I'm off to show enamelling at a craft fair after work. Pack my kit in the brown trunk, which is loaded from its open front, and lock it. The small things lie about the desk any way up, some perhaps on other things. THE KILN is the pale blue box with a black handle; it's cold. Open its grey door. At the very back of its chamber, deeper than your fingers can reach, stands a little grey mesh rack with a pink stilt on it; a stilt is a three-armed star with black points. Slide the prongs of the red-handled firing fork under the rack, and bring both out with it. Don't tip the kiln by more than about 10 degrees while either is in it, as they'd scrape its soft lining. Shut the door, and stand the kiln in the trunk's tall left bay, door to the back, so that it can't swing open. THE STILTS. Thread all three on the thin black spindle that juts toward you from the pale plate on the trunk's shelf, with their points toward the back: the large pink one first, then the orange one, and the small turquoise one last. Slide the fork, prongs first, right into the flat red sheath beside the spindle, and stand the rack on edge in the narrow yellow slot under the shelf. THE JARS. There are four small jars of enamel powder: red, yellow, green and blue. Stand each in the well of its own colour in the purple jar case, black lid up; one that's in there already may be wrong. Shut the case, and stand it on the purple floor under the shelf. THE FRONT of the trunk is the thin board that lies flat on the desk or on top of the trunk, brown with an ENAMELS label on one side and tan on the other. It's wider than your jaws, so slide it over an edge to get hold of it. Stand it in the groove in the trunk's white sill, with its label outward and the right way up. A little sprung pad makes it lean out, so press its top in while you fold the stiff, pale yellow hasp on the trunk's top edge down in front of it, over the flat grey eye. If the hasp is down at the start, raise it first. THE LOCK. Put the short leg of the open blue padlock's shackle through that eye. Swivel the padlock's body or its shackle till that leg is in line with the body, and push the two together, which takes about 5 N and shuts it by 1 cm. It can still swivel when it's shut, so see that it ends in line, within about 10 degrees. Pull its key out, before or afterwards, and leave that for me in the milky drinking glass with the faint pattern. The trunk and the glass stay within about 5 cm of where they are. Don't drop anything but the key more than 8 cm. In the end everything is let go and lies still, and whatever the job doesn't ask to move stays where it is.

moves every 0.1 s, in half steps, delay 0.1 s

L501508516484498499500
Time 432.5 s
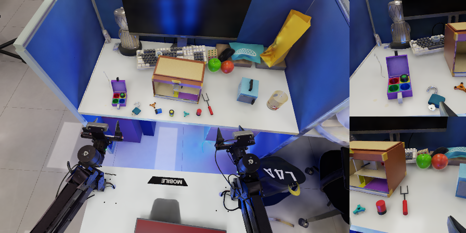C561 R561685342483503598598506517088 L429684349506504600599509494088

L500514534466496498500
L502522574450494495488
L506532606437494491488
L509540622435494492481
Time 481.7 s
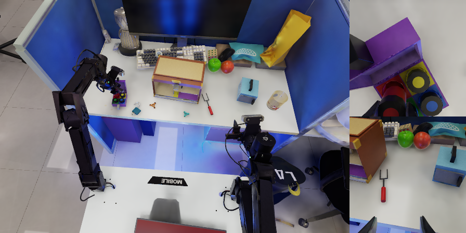C561 R572678347493532594600501507038 L424710406514596524588500452026

L496514502
L496510500
L496508500
L496508500
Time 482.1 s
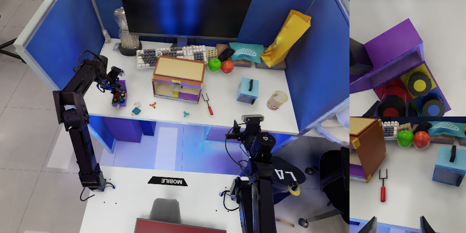C561 R572678347493532594600501507038 L424711407514596525588500452026

L496508500
L496508500
L498506500
hold
hold
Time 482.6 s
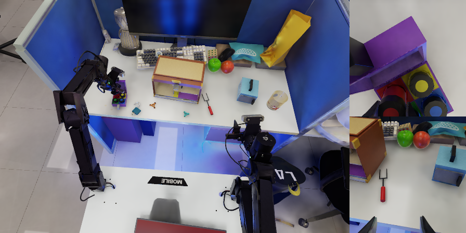C561 R572678347493532594600501507038 L423712407512596524588501453026

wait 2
L498502498500502500490
L498502498502504500490
hold
L498496502
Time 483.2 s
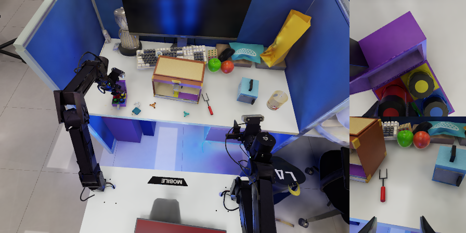C561 R572678347493532594600501507038 L423713406512596524588501452026

L498496502
L498498502
L500502502
L502504502
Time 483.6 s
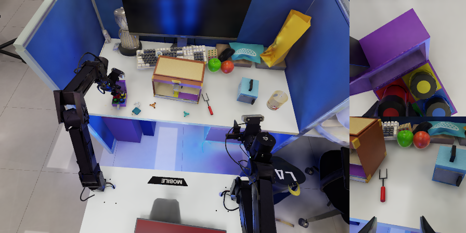C561 R572678347493532594600501507038 L423714406512596524588501452026

L502508500
L500512500
L500508502
L500506502
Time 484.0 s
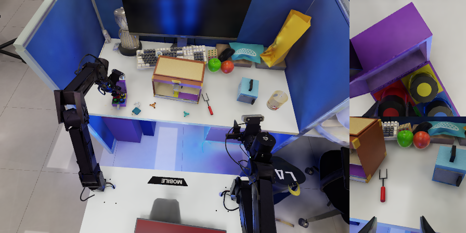C561 R572678347493532594600501507038 L423715406512596525588501452026

L500512502
L502512500
L500512500
L500514500
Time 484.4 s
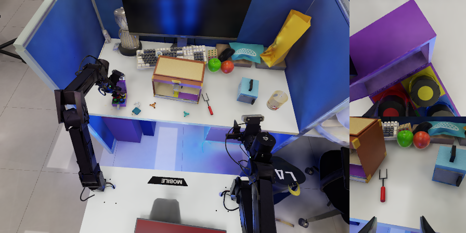C561 R572678347493532594600501507038 L423717406512596525588501452026

L500510502500502500514
L500506502500502500505
hold
L504502500
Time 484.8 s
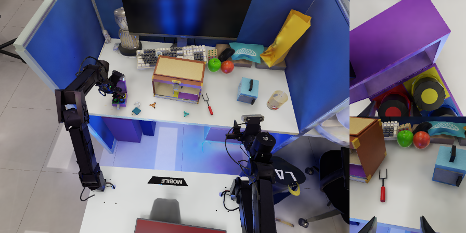C561 R572678347493532594600501507038 L422718407512596525588502452032

L504500500
L504502500
hold
hold
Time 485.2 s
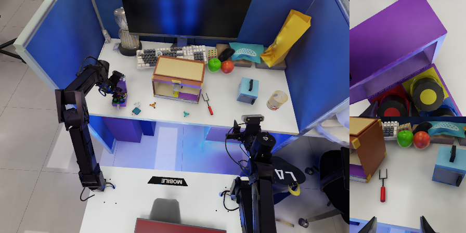C561 R572678347493532594600501507038 L423718406512596525587502451031

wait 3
L500482494
L495464490
L500432502510480495500
L503408520520458493500
L512396543528438492500
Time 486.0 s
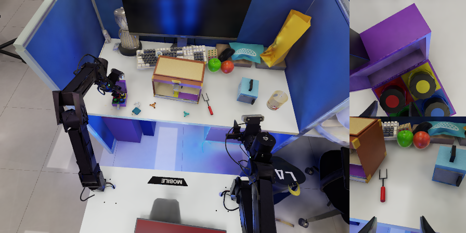C561 R572678347493532594600501507038 L423709407512594531592501460031

L517396557532428490500
L511420547528438492495
L500444532522450495495
L493472514512470497500
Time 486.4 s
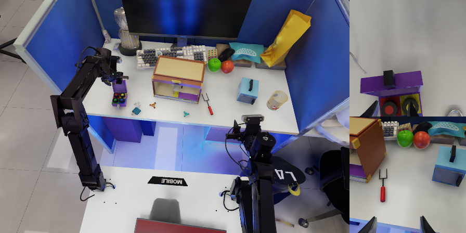C561 R572678347493532594600501507038 L428695415503588548600500495027

L490482507508484500500
L490486505504494502500
L490490503504496502500
L492490502
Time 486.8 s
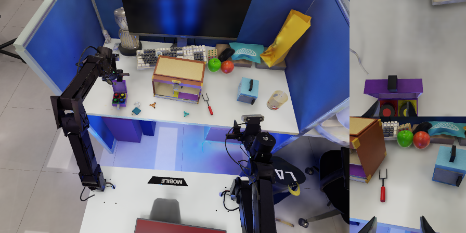C561 R572678347493532594600501507038 L427694416501587549600499500027

L492492502
L492492502
L494494502
L498496500
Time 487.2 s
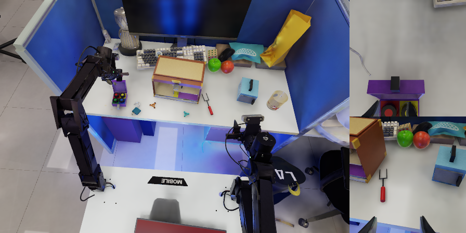C561 R572678347493532594600501507038 L427693416500586551600500501027

L500498500
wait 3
L501518510
L503536520
L503546524
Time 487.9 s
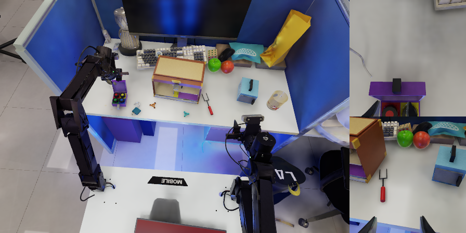C561 R572678347493532594600501507038 L427694418500586552600500501027

L503548520
L501530514
L501518510
L500512506
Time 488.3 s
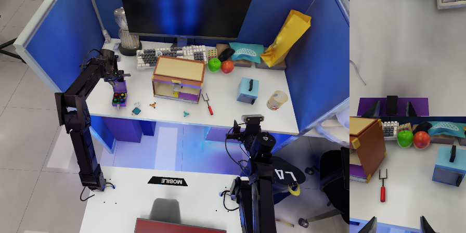C561 R572678347493532594600501507038 L427700420500586551600500501027

L500510502
L500506502500500500490
L500506502500500500490
L500506500498500502495
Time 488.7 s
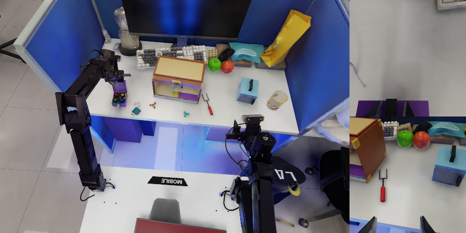C561 R572678347493532594600501507038 L427701420500586551600500501018

L500506500
L500506500
L502504498
L502500500500502500490
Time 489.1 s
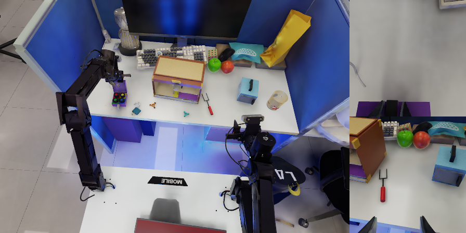C561 R572678347493532594600501507038 L427701420499586551600501501018

L502500500500502500490
hold
hold
hold
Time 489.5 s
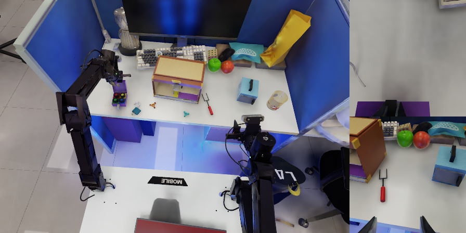C561 R572678347493532594600501507038 L427701420499586551600501501010

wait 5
L499494486508500500500
L498490472516500499500
L499488450526500499500
L498490436532498500500
L498500432534498500500
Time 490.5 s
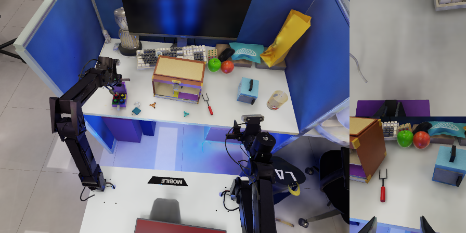C561 R572678347493532594600501507038 L427699412500577564600500500010

L498510434536498500500
L499524438536498500500
L499534438536498498500
L497548444534498498500
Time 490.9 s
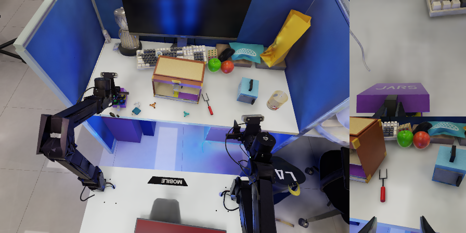C561 R572678347493532594600501507038 L427701400500556583600500500010

L497558446532498498500
L497572454530498500500
L498574462530498500500
L497548480528498498500
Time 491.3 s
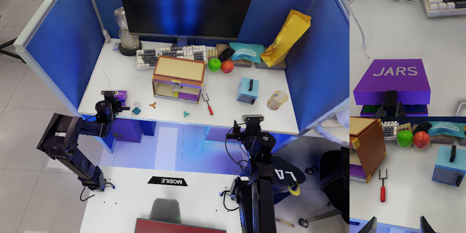C561 R572678347493532594600501507038 L427715391499539592600500501010

L498520492526498499500
L498506498514500497500
L498498498506500498500
L500496500504500498519
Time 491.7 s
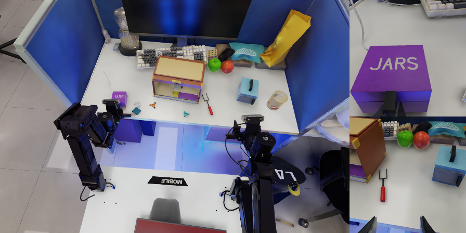C561 R572678347493532594600501507038 L427718390500530595600500501010

L500496500504500498519
L498496500502498500511
L498496498
hold
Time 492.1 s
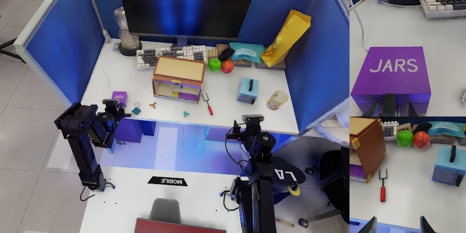C561 R572678347493532594600501507038 L427718390500529596600500501027

hold
hold
hold
hold
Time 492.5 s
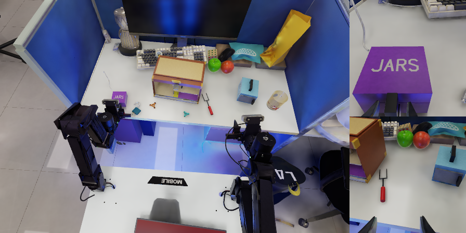C561 R572678347493532594600501507038 L427718390499529596600500501027

hold
R515512517492506500500 L501492478
R532526536484512501500 L499486454
R555542561480518501500 L507444440500510500500
R568550576480518501500 L512406435498520500500
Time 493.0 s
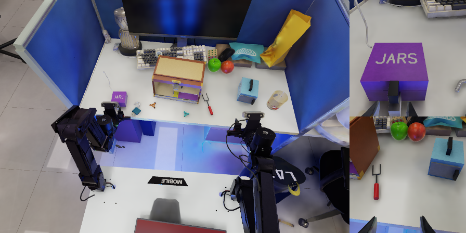C561 R578684354499542591600503500038 L427712382500528596600499500027

R573552584482518501494 L520398431492526500500
R573548586484518501494 L522420425482524505500
R573546586486516501493 L520428423480524505500
R575548584484516501500 L518424423480524505500
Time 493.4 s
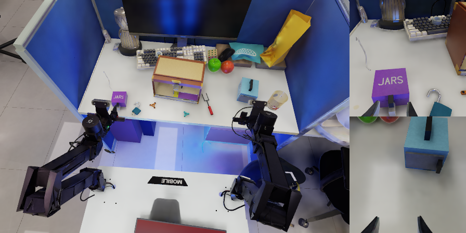C561 R592696370508556583599504488031 L430687370514526596599499486027

R575550584482518501494 L517444439482522505500
R573552582480520501500 L513466453484518505500
R558542563480518501500 L509494473486512503500
R540534540480516503500 L505502490492506502500
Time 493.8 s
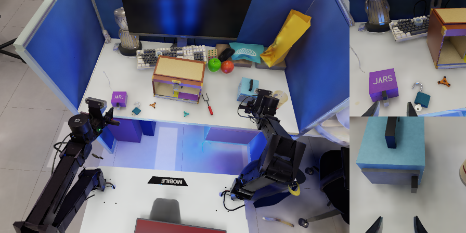C561 R606705387517565574597501476026 L432676361524531592597499475027

R519520515488510503500 L504506498
R506512498494504502500
R500504494
R498504496
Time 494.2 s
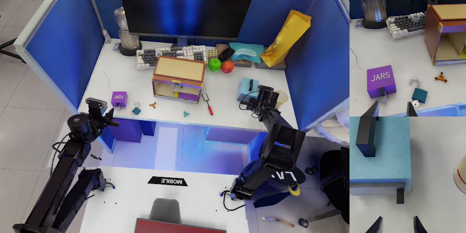C561 R608707389520569570596501472026 L432677361524533591597499475027

R498504496
R498504496
R498502496
hold
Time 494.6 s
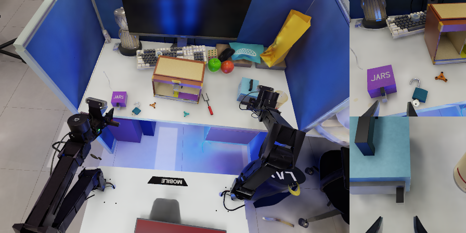C561 R608708389519569569596501472026 L432677361524534591597500475027

hold
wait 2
R505514514
R510530528
R512536535
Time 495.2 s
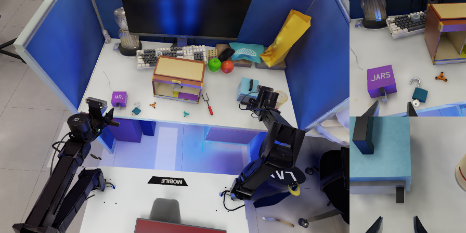C561 R609711390519570569596501472026 L432677361524534591597500475027

R510530538
R508516530
R505506518
R503498512
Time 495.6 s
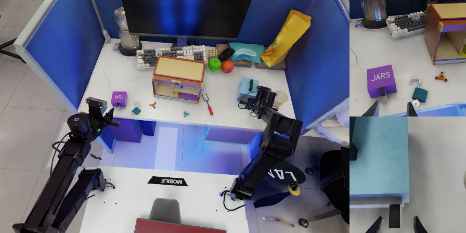C561 R611716394519570569596502472026 L432677361524534591597500475027

R500498508
R500498506502500498489
R500498506500500498489
R500498504500500498494
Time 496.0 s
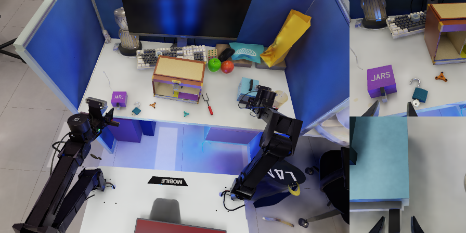C561 R611715395519570569596501472017 L432677361524534591597500475027

hold
hold
hold
R500502500500500500490
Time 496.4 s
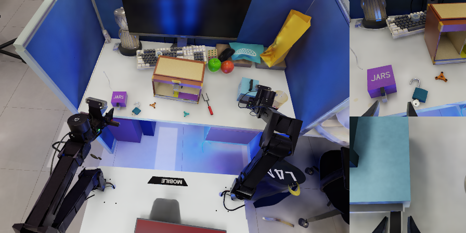C561 R611715395519570569596501472016 L432677361524534591597500475027

R500500500500500500490
hold
hold
hold
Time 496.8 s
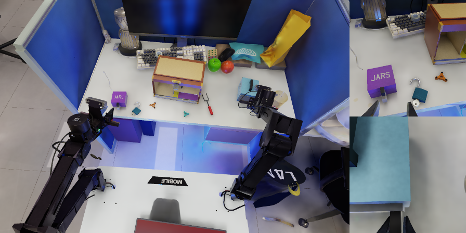C561 R611716395519570569596501472009 L432677361524534591597500474027

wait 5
R496500496500508500500
R494500492500516500500
R489500485502530500500
R485500481502538502500
R483500481502540502500
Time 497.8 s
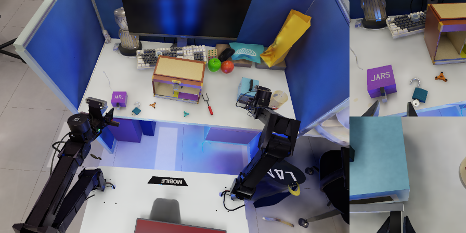C561 R609716393531570565590499457009 L432677361524534591597500474027

R483502481502542504500
R481502481502542504500
R479502481502542504500
R479502483502542504500
